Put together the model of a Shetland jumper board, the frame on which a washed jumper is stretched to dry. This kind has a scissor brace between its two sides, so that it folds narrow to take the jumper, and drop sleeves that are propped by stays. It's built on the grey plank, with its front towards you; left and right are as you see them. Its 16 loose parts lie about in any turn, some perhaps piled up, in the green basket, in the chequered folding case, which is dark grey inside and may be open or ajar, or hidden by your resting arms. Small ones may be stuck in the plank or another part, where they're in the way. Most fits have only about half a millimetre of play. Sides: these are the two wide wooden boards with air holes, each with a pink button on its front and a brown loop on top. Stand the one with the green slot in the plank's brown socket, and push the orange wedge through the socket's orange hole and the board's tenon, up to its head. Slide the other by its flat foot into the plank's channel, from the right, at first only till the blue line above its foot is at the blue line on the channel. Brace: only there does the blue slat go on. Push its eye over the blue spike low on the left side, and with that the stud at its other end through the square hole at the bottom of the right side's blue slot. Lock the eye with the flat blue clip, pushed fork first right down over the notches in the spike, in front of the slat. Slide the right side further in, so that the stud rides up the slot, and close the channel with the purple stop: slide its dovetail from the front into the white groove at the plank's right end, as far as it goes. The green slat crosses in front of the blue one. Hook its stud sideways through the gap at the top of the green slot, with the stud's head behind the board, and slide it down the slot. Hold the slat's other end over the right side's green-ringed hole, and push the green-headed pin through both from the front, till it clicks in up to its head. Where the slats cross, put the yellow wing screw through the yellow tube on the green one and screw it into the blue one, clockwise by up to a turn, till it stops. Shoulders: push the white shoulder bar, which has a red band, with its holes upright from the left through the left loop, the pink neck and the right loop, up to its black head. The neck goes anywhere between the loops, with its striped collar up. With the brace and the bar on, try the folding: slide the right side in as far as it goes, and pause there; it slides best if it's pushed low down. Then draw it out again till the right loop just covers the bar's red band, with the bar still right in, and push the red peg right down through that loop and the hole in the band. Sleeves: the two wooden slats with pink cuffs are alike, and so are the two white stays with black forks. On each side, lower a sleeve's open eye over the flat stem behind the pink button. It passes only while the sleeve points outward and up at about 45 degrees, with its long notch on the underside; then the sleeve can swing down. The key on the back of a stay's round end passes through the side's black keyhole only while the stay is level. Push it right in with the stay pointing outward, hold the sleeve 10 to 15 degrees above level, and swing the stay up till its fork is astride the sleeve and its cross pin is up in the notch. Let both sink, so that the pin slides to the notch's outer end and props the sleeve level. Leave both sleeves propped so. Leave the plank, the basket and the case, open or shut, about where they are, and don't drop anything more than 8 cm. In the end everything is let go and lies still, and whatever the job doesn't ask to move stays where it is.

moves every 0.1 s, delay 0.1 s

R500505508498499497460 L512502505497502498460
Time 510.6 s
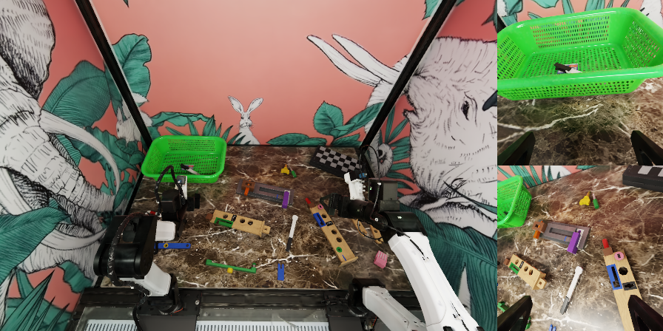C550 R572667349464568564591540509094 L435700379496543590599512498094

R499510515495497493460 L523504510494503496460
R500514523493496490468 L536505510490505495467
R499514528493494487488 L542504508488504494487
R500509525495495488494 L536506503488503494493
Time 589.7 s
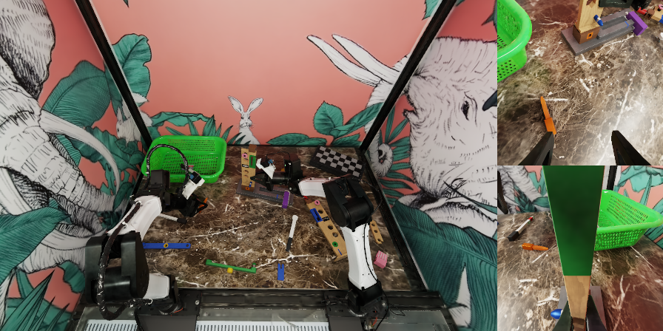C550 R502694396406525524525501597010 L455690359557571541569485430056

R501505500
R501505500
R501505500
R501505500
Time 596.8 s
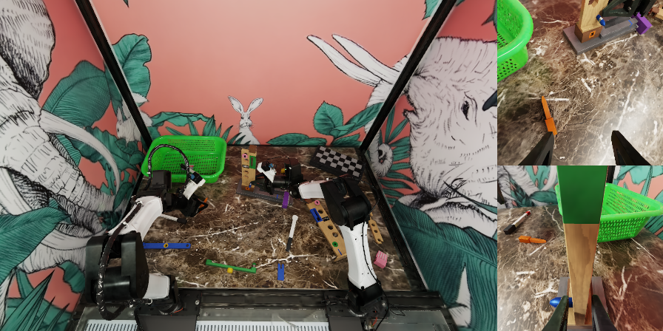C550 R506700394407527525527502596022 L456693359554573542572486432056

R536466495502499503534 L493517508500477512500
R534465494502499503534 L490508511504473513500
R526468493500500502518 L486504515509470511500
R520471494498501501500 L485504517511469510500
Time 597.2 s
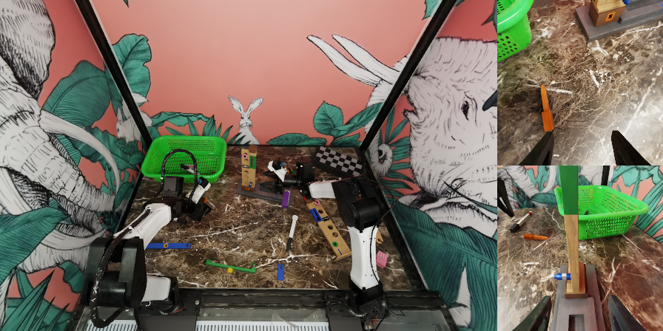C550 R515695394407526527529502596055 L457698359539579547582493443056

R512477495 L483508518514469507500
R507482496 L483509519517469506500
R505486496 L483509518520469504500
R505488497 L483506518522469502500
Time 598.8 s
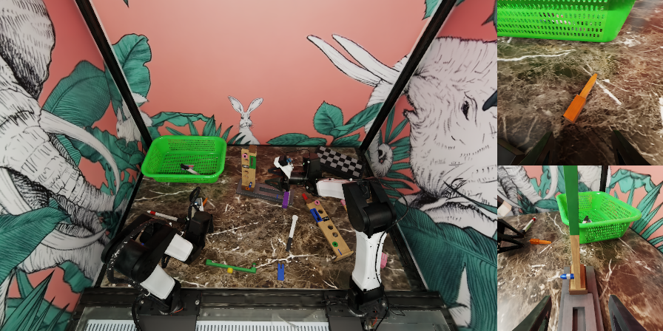C550 R519688392407526527529503596055 L452715360487554583599503513056

L492495504506494499500
L493493503506495499500
L493495501504495500500
L492497500503495500500
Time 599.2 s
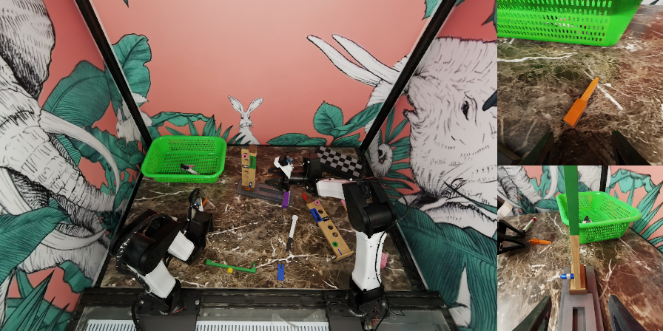C550 R519688392407526527529503596055 L452714361487551585599501515056

L492498499502495501500
L494499499501496501500
L495500499
L497500499
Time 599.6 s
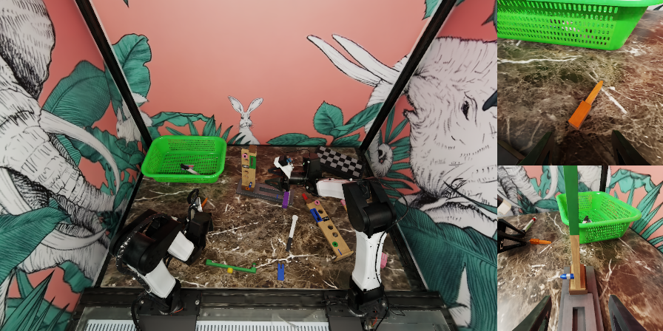C550 R519688392407526527529503596055 L450714361484550585598501519056

hold
hold
hold
hold
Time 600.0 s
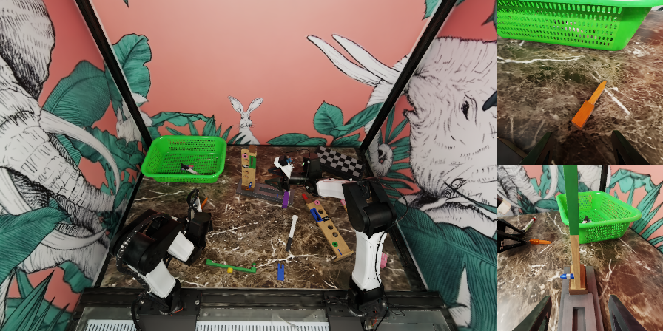C550 R519688392407526527529503596055 L450714361482549585598501520056

L500505508
L499508514499500501500
L500509518
L503503522
L504499521503502499500
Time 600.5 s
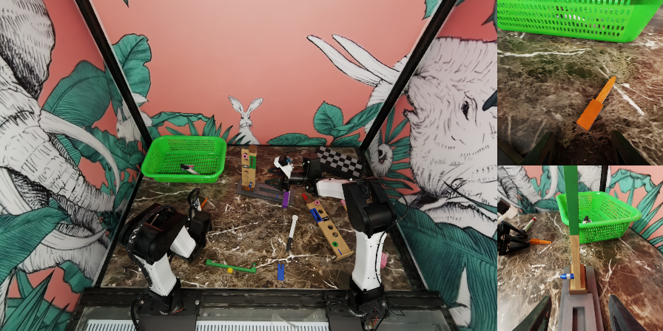C550 R519688392407526527529503596055 L448718363479552583597503522056

L504499518502502499500
L504499516502503499500
L504499514502503499500
L504500513501503500500
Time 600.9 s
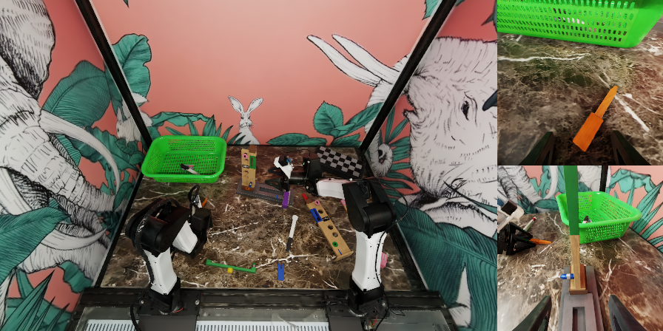C550 R519688392407526527529503596055 L448719367479551583597502523056

L504500513501503500500
L504500513501503500500
L504500510501503500500
L504500507500503500500
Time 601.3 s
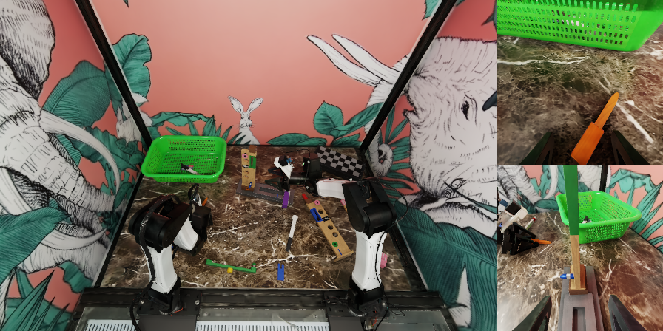C550 R519688392407526527529503596055 L447719369479550584597502523056

L504500505500504500500
L504500505500503500500
L505500504500503500500
L505500504500503500500
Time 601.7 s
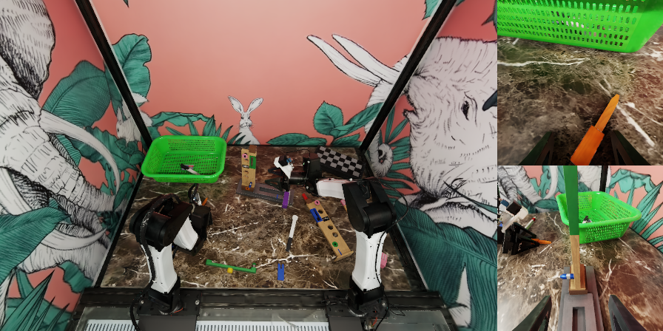C550 R519688392407526527529503596055 L447719370479550584597502523056

L504500504
L503500503
L502500501
hold
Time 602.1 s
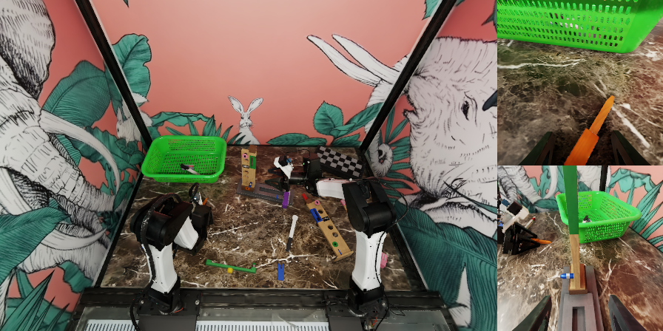C550 R519689392407526527529503596055 L449719371481550584598502521056

hold
L500500500500500500460
L500500500500500500460
L500500500499500500462
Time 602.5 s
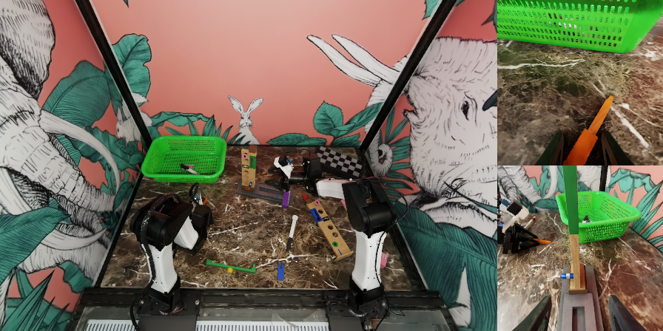C550 R519689392407526527529503596055 L449719371482550585598502520027

L499500500499500500482
L499500500499500500487
L499500499500500501487
L499500499500499501487
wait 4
R498502493496501500500 L500493499500500500490
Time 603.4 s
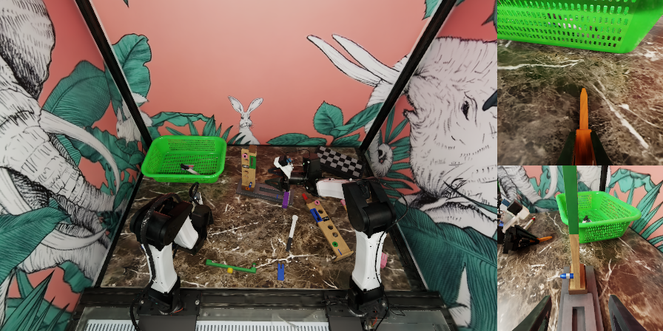C550 R519689392407526527529503596055 L449719371482550585598502520013

R496504485493502499500 L500485500
R496505481491502499500 L506481500499503500490
R497503479490503499500 L513478501500506499490
R495492484495501500500 L523482501499510499490
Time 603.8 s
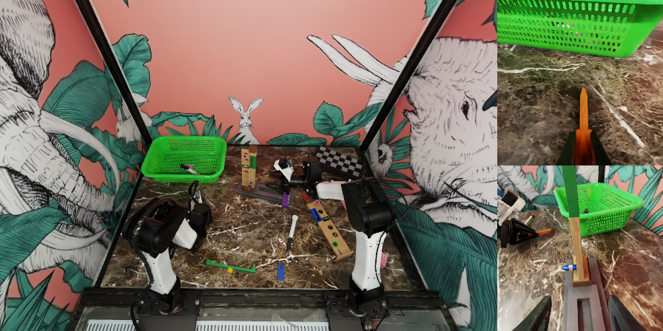C550 R520693390409529528532510594055 L448716371481551584598502520013

R494486488 L531487500497513500490
R495484493 L540487502498515500490
R496486493 L546485504500516500490
R496487493 L544485504501515499490
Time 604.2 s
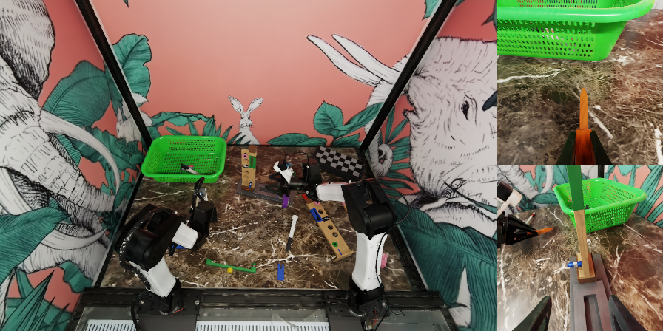C550 R520694388409530528533513593055 L457712370490552585599503510013

R496487493 L545485505503514499490
R496488493 L545484505505512498490
R497493495 L549482506506511497490
R499499497 L534486506505507498490
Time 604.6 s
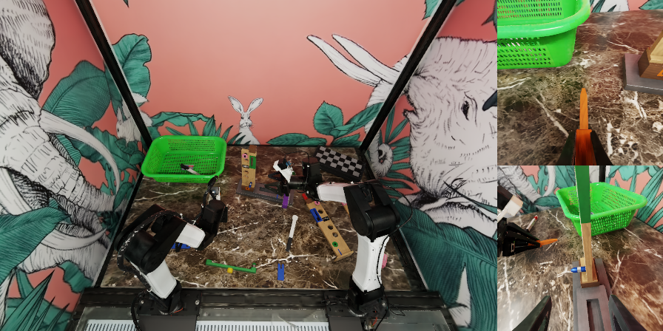C550 R519690387409529528533512594055 L471709371502551586600503495013

R500503499 L532495503504506498490
R501504499 L533502499502506499490
R500502500 L532503499502505499490
L536501500502506497490
